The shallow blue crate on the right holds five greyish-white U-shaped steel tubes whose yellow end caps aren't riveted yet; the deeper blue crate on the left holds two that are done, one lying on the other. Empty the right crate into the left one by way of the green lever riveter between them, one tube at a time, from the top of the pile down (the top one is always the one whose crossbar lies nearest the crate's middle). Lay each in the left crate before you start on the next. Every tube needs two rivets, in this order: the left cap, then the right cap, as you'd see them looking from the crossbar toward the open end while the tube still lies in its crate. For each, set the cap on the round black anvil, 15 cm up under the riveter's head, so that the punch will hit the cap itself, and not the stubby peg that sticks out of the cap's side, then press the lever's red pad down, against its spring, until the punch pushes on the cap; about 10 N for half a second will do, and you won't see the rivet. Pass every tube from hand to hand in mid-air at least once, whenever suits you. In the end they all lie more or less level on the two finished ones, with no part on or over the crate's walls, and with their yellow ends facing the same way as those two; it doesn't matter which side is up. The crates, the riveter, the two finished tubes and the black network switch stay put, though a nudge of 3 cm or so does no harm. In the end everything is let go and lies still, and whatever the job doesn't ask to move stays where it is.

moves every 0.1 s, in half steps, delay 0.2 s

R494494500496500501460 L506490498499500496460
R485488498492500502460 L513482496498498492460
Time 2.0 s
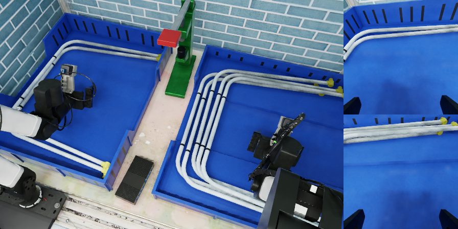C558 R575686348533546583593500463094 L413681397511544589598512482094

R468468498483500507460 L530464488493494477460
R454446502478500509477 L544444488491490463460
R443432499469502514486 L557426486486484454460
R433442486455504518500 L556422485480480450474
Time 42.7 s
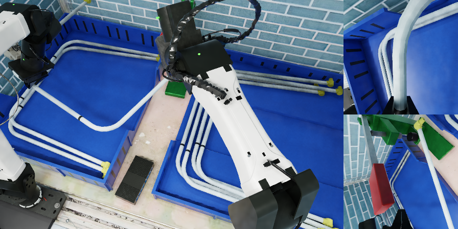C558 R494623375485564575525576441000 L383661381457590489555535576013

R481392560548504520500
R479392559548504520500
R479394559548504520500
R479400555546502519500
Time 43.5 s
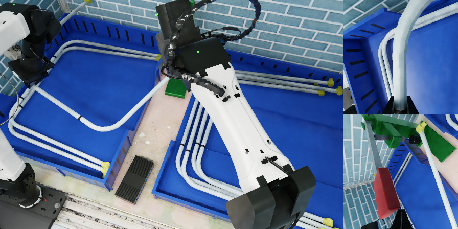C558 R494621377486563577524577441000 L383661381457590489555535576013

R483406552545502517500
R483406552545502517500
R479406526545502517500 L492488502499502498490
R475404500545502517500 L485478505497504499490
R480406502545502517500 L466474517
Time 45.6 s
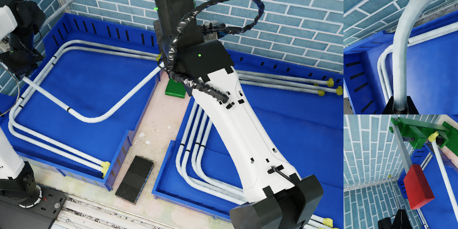C558 R492610380485548587517587454000 L375660387459591491556533576013

R494496521505494503500 L488504495
R492496521505494503500 L488504495
R492494521505496503500 L488504495
R491494519504496501500 L488504495
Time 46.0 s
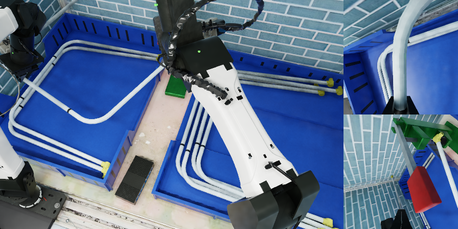C558 R492609381485547587516588455000 L375661387459591490556534576013

R491494519506496500500 L490504495
R494492514506496500500 L492502496
R498490507505498503500 L494498495
R499492504 L494496494
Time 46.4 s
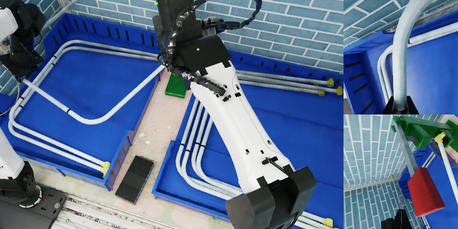C558 R492610383484547587517588455000 L374662387459591490556534576013

R498496501 L494496494
L494496494
L496494493
L494492495
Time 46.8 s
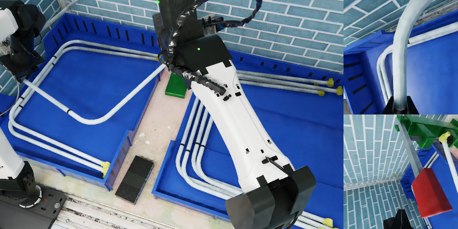C558 R491609384482545587516589457000 L374663387459591490556534576013

L494492495
L494492495
L496494495
L497494497
L497496499
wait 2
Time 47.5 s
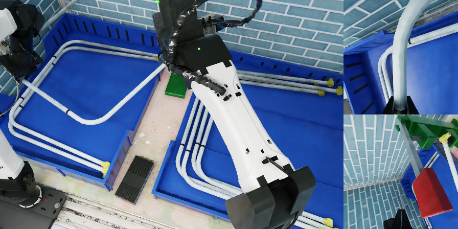C558 R491609384482545587516589457000 L373662387459591490556534576013

L498494501
L496486501
L494488502
L491490505
L494494506
L494494508
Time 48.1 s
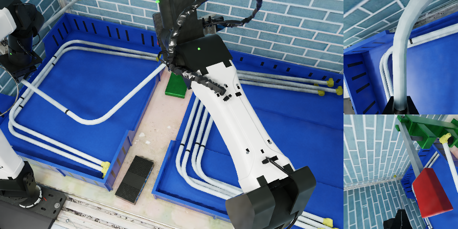C558 R491609384482545587516589457000 L373661386458590489555535576013

L496496508
L496496508
L496496508
L497496509
L499496509
L500498508
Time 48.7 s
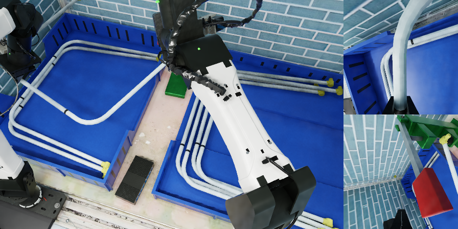C558 R491609384482545587516589457000 L372661386458590489555535576013

L502504506
L504506505
L504506505
L504506505
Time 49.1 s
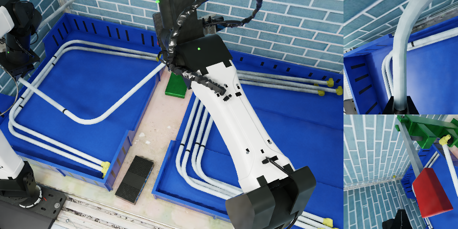C558 R491609384482545587516589457000 L372660387457590490555535575013

L504506505
L505508503
L505508503
L505508503
L505506503
L505506503
L503504501
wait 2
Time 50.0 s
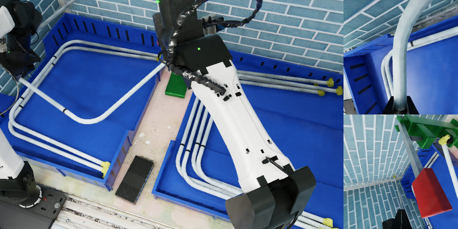C558 R491609384483545587516589457000 L372660387457590489556535575013

L503494503
L503486503
L503486503
L503486501
L503490497
L503490497
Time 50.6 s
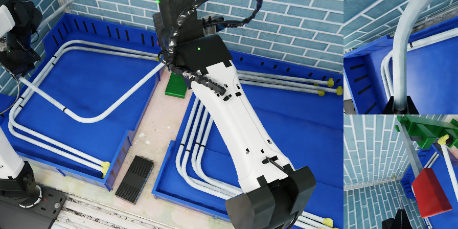C558 R491609384483545587516589457000 L372660388457590489555535575013

L503490497
L503490497
L504492499
L504494499
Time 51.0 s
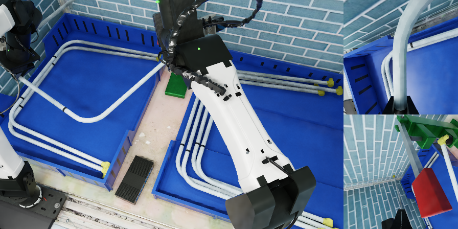C558 R491609384483545587516589457000 L372659388457590489555536575013

L504498499
L504500499
L504500501
L504500501
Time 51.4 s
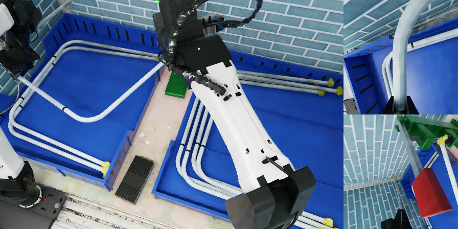C558 R491609384483545587516589457000 L372659387457590489555536575013

hold
R502530499492500496500 L504502501
R503560497484502495500 L504504501
R505584494479502494500 L504506501
R505610494470502493500 L503506501
R503614495468500493500 L503506501
R503598495471500494500 L501506502
R504584492473500494500 L501506502
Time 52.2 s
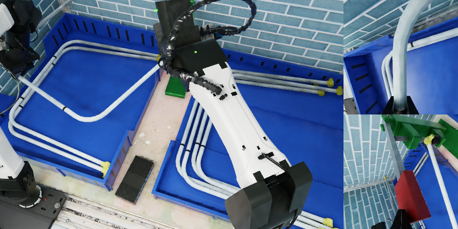C558 R492617383484552584518585450000 L372659387457590489555535576013

R503588491471498494500 L501506502
R503590489470498493500 L503504501
R503586489471498494500 L502504499
R502582487473498494500 L499504498
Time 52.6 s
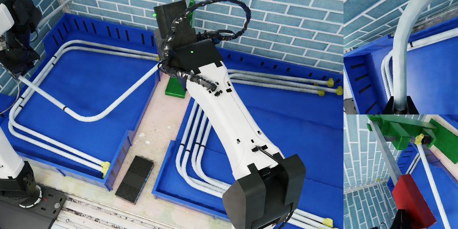C558 R492624384486558580519581445000 L372659388458590490555535576013

R504576486474498496500 L499504498
R504570486475498495500 L499504498
R504568486476498497500
R504568486475498495500
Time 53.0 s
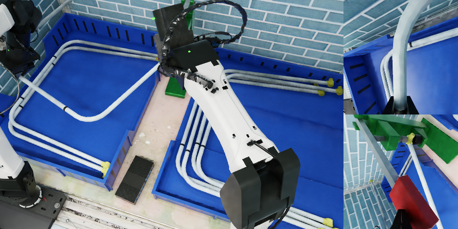C558 R492629384487562577520578440000 L372659388458590490555535576013

R503566484478498496500
R503562484478498496500
R503554484480498498500
R503552484482498497500
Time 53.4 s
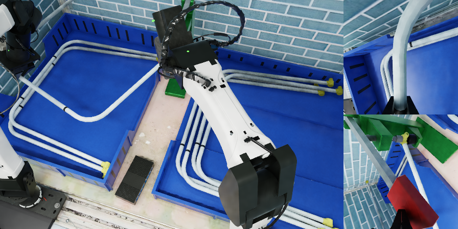C558 R492632384487565575520576438000 L372659388458590490555535576013

R503552484482498497500
R503552484482498497500
R503552484482498497500
R504546486484498497500
R503536489486500496500
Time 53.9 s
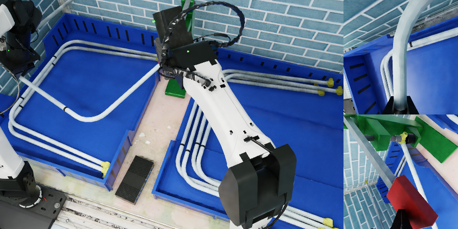C558 R492634384487566574520575437000 L372659388458590489555535576013

R501524489491500497500
R502512493493500498500
R502512493493500498500
R501534497484500497500
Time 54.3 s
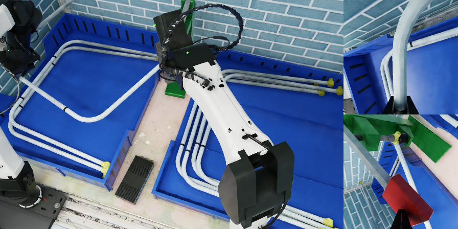C558 R492637383487569571521572434000 L372660387458590489555535576013

R502552499475500495500
R501566502470500493500
R503566501475500493500
R503576501472500492500
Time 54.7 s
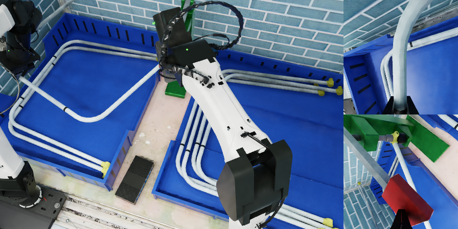C558 R492637383487571569521570432000 L372660388458590489555535576013

R506586498470500493500
R504592501468500491500
R506598498468500491500
R506602498467500489500
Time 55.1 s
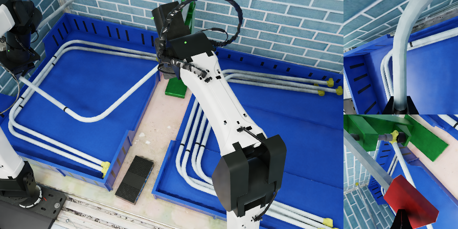C558 R491637385487573567521568430000 L372660388458590489555535576013

R507608496465500490500
R509614495465500488500
R508618493463500489500
R510618491465500488500
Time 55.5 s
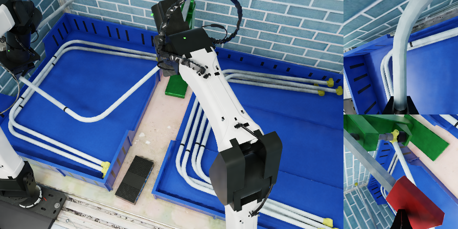C558 R491637386487575565521566428000 L372660388458590489555535576013

R510618491465500488500
R512618490467500487500
R511618488467500487500
R511618488467500487500
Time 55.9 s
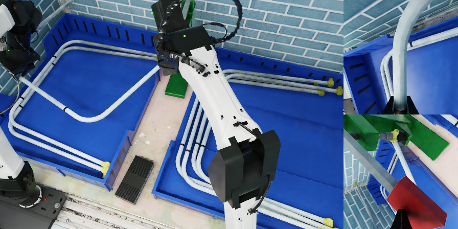C558 R491637386486575565521566428000 L372660388458590489555535576013

R512618490467500487500
R512618490467500487500
R512618490467500487500
R511608488471500488500
R510598486476502489500
R511568482487502492500
R510536480496502495500
R509510476505502494500
R511480474511502496500
R512460473516502497500
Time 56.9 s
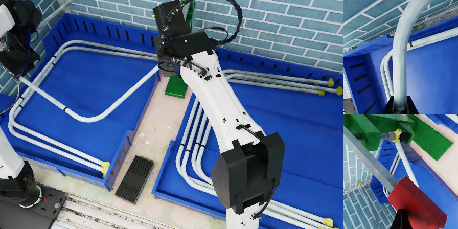C558 R491637386485572567520569430000 L372660388458590489555535576013

R512430477525502499500
R506402486536502501500
R502378493544502505500
R498354488550500507500 L500486500
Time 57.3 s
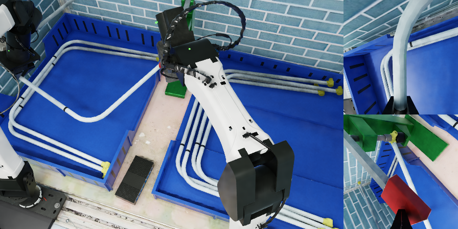C558 R492637383486571569520570431000 L372660388458590489555535576013

R496342480555500508500 L499474498
R495358478550498505500 L499472498
R499372463540490502500 L496484489
R505382450532482496500 L493498479
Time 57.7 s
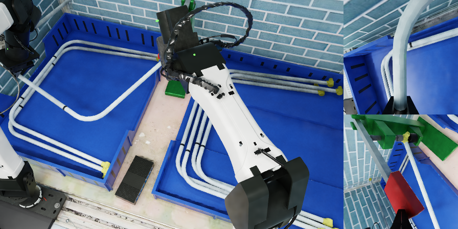C558 R493626379485562577519578441000 L372657388458590491555534576013

R516406436522472489500 L488502481497508497490
R522424430514464485500 L482502483499516496490
R530448430509460482540 L476494497503526495490
R538468434504458480540 L473490513505534496490
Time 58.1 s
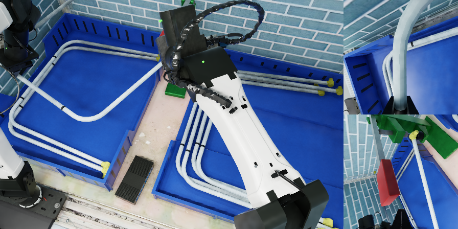C558 R494619372480560578526580446000 L372658387458590489557536574013

R540490439497456478529 L474492529505540496490
R535500445495456478505 L475498535504544499490
R521488460502464485500 L482500529504536499490
R520494462500466485500 L486502534504536499490
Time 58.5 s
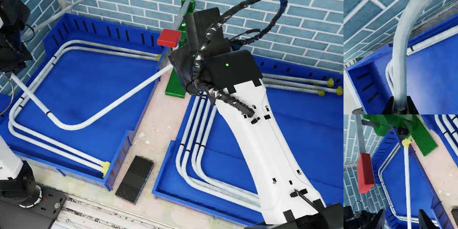C558 R502623362475570567544570443042 L367657388459591495568534565013

R523498466499468484500 L484500543506538498490
R524496476502472487500 L487498540506534500490
R525508480500472485500 L487502546506536500490
R526524481495470483500 L490506554504540501490
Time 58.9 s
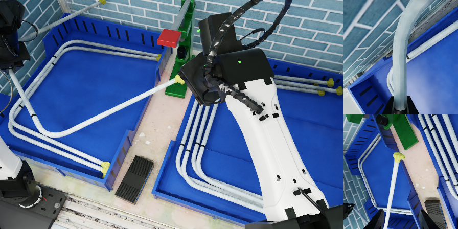C558 R507630355474580553557558441044 L365658393459591502579534551013

R521522487497474484500 L491508551504536499490
R522534489495474483500 L491514559504538499490
R524540488492472482500 L494520569504540499490
R521530493495476485500 L496518568504536499490
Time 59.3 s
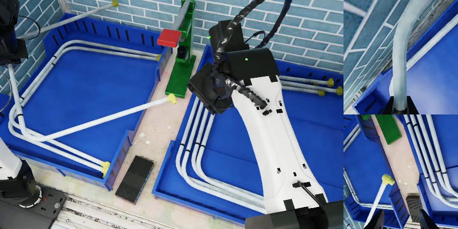C558 R513638351476588541567545442044 L364658399460591510587534537013

R523536495494474481500 L499516576506538498490
R525542492493472479500 L501512582508540500490
R524534497496476480500 L500508573510534499490
R527542498495474478500 L505512576510536497490
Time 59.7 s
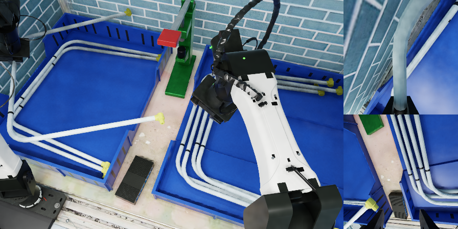C558 R516648346479594527577533445044 L364662407463592515592533520013

R529548497493472477500 L509514581510540497490
R524536503498476482500 L506510572510532497490
R524542503496478480500 L509514575510536497490
R525548505498476480500 L512514578510538497490
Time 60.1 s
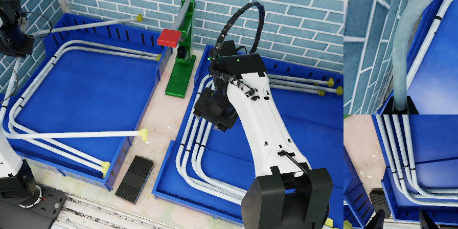C558 R519658342485598513585519451044 L365665416468592522595532503013

R520560504496476480500 L516516583510540497490
R517568507496478480500 L518518584510540499490
R510566520503482484500 L520518576508536500490
R505560528508486487500 L520514569509534501490
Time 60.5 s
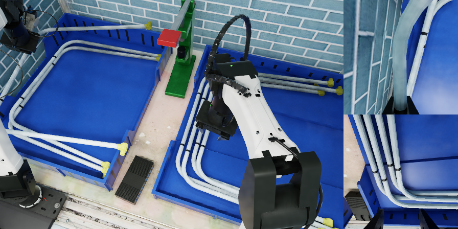C558 R523668338493600500590506458044 L367668425474592528594531486013

R499534532514488491500 L514506552509524501490
R492528536517492495500 L511502543509518501490
R491526538518494497500 L510500539509514501490
R492526536516494497500 L510500539509512501490
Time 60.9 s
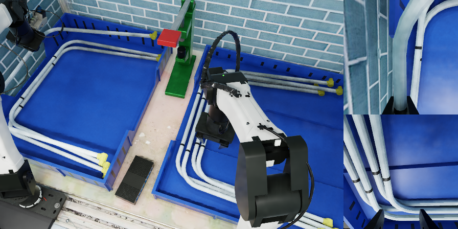C558 R524679337499600494592499462044 L369671432478592531591531473013

R492524536516496497500 L510500532508508500490
R491518538516496497500 L508500525508506500490
R491512538518496498500 L509496520508504500490
R491510537516496499500 L507496521508504500490
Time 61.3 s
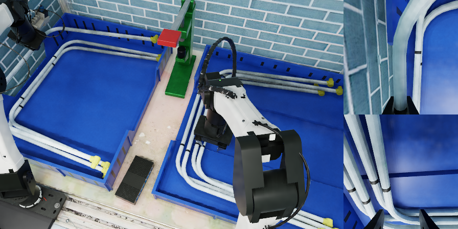C558 R524685338499600494593498462044 L369672434479592533590532469013

R494508533516496499500 L506496519508502500490
R494508535516496497500 L505498517506502498490
R494506533514496498500 L504500513
R494504533514496498500 L502500508
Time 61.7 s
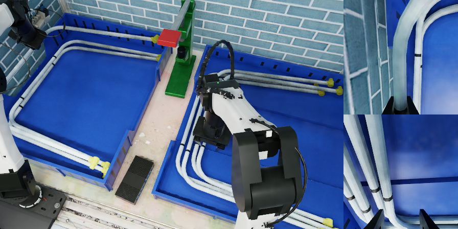C558 R523688340499600495593499463044 L369671435479591535589532469013

R493500532514496498500
R493494530516496499500
R494492527515496500500
R494490527514496498500
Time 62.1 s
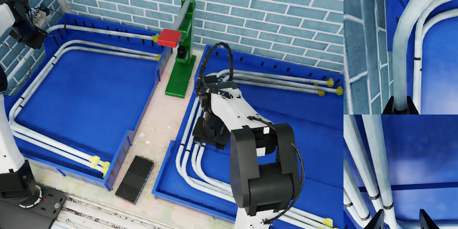C558 R523690341500600495593498463044 L370672436480591536589532469013

R494490527514496498500
R496490526514498498500
R495488525513498500500
R498488520510498499500
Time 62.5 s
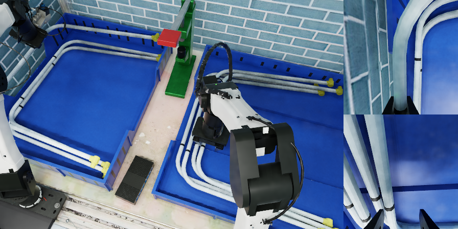C558 R523691341500600496593499463044 L370671437480591536589532469013

R498488513508498500500
R499488511506500500500
R499490509
R500490506
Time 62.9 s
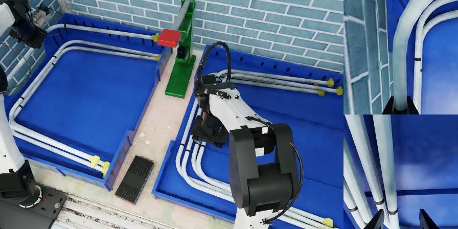C558 R523691343501600499593499464044 L370671437480591536589532469013

R499490504
R501492502
R501492502
R500494500
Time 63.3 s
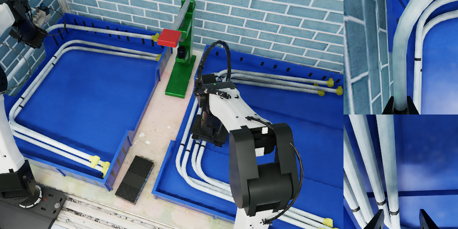C558 R523690344501600500593500464044 L370671437480591536589532469013

hold
hold
hold
hold
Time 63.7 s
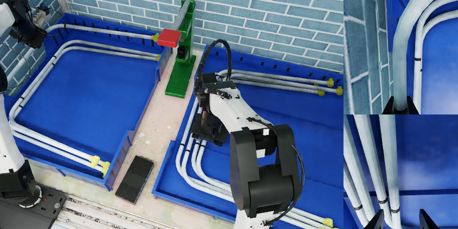C558 R523689344500600502593500464044 L370671437480591536589532469013

L502514499
L504528499501500502490
L506556498501498504490
L507580496500498506490
L503562497502498506490
L499550504504496507490
L497544509508494506490
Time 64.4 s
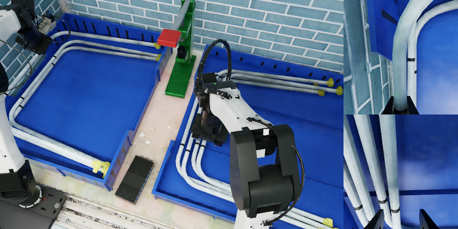C558 R523689344500600502593500464044 L372680435480592534589531467013

L495552506506494506490
L496548499502496506490
L496544499502496506490
L496538499501496504490
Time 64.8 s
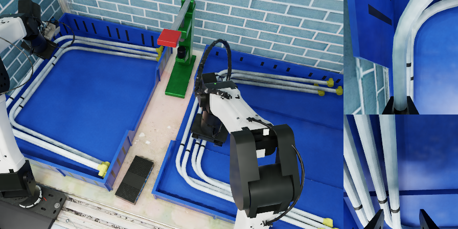C558 R523689344500600502593500464044 L373685436478591536589534468013

L495536497
L494538495
L496536493
L496536493
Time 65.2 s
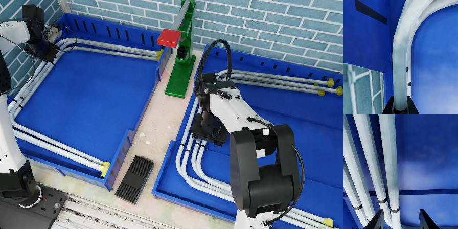C558 R523689344500600501593500464044 L373689437478590537589534469013

L498536492
L496536493
L495530491
L493526492
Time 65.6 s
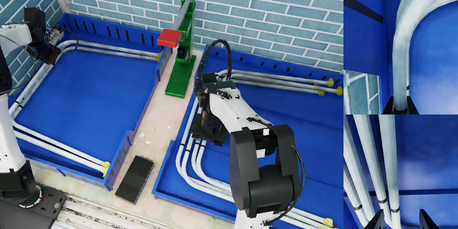C558 R523689344500600501593500464044 L374692437478590537589534469013

L493520492
L493518492
L494520489
L494520489
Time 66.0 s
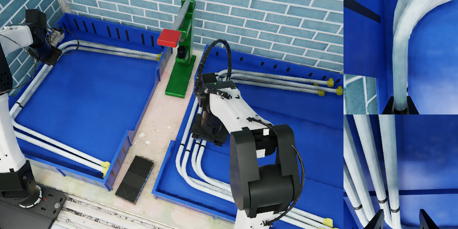C558 R523689344500600501593500464044 L374693437478590537589534469013

L494514494
L494510495
L494510495
R499506498498498501500 L497504497501498502514
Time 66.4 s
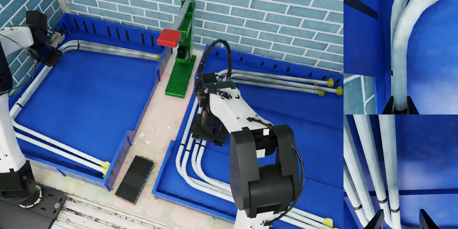C558 R523689344500600501593500464044 L374694436478590536589534469013

R499512498 L499498498500500500512
R499520498 L499496498500500500511
R499528498 L499492498
R498534501 L503474491
R499538503 L507454483
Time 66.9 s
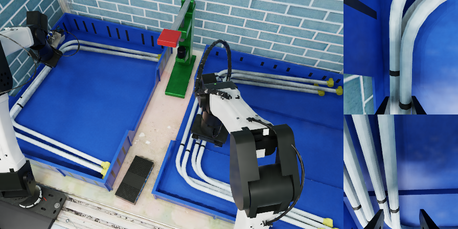C558 R523690344500600501593500464044 L374694436478591536589534469025

R499532504 L512426473
R499526504 L514398466
R499522504 L516378465
R499522503497498499474 L522378462505496494500
